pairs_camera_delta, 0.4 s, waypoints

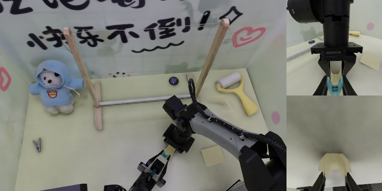R 108 201 812, -22 63 74, 81 55 -23, 34. L 74 210 740, 60 -65 47, 79 57 -23, 26. Camera 852, -1 -43 -90

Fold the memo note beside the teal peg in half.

R: position x=+0 y=-1 z=+0 rotation rx=-0.2 ry=+0.2 rz=+0.0 grip=-1 | L: position x=+10 y=-10 z=-4 rotation rx=+0.9 ry=+2.6 rz=-1.9 grip=-2
